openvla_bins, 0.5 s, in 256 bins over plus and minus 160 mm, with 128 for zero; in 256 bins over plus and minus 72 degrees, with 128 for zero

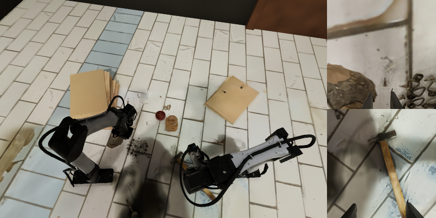R 131 263 776, -21 21 96, 91 -30 27, 53. L -219 157 1018, -3 52 85, 93 32 -17, 18. Camera 991, 1 -51 -86

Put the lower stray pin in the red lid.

48 211 118 125 121 120 143 127 128 129 128 128 128 51
